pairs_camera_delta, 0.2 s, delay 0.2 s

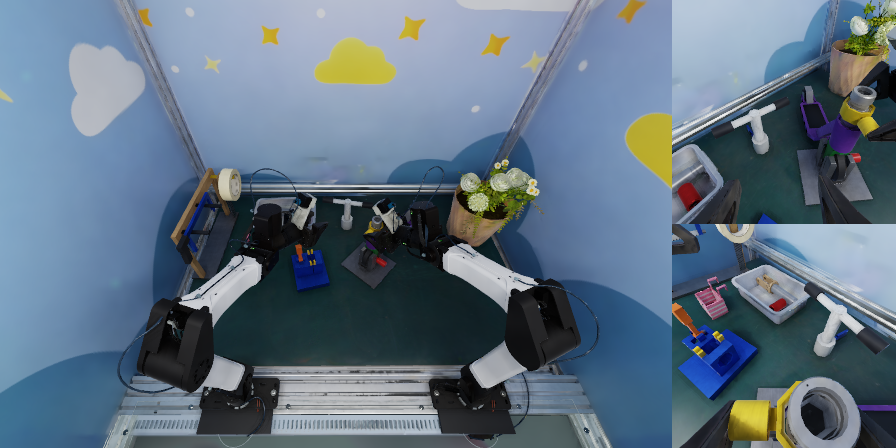R 117 17 852, -67 -15 73, 65 -58 49, 69. L -54 -12 821, 66 -35 66, 73 52 -45, 57. Camera 870, 0 -65 -76

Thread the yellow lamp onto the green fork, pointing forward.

R: position x=-1 y=+8 z=+13 rotation rx=-1.4 ry=+0.7 rz=-0.6 grip=-7 | L: position x=+0 y=+0 z=+0 rotation rx=+0.0 ry=+0.1 rz=+0.0 grip=+1
